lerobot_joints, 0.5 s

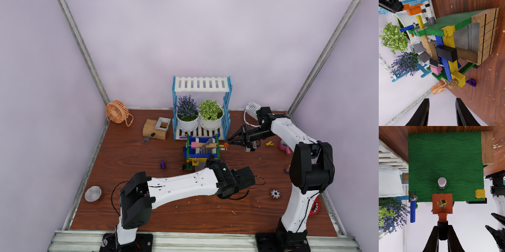R joints 3 113 90 -59 -62 98, 382 -132 166, 0 88 -47, -100 0 0, 12. L joints -71 109 95 -68 -55 32, 249 -17 197, 79 18 -58, -61 26 -75, 34. Camera -115 58 882, 64 0 -77, 0 -100 0
{"right_j1.pos": 3.1, "right_j2.pos": 113.2, "right_j3.pos": 89.6, "right_j4.pos": -59.1, "right_j5.pos": -61.9, "right_j6.pos": 98.3, "right_grip.pos": 13, "left_j1.pos": -71.3, "left_j2.pos": 109.1, "left_j3.pos": 95.5, "left_j4.pos": -68.4, "left_j5.pos": -54.6, "left_j6.pos": 31.6, "left_grip.pos": 37}

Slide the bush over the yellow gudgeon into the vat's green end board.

{"right_j1.pos": 4.2, "right_j2.pos": 113.0, "right_j3.pos": 89.2, "right_j4.pos": -58.6, "right_j5.pos": -61.9, "right_j6.pos": 98.6, "right_grip.pos": 0, "left_j1.pos": -71.3, "left_j2.pos": 109.1, "left_j3.pos": 95.5, "left_j4.pos": -68.4, "left_j5.pos": -54.6, "left_j6.pos": 31.6, "left_grip.pos": 37}
